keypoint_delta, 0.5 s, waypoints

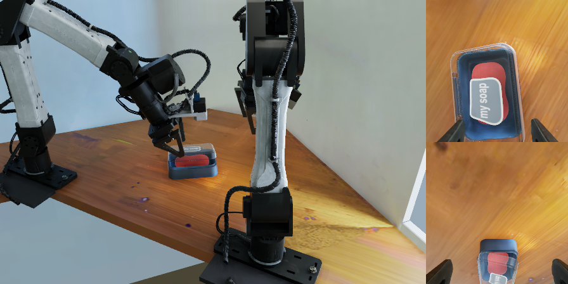R 90 443 863, -9 100 -3, 15 -2 -99, 93. L -85 490 826, 47 88 6, 2 5 -100, 64. Camera 571, 0 50 86, 100 1 0

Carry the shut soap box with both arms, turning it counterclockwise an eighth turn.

R447554496506500507494501497 L424529507561461477543463536
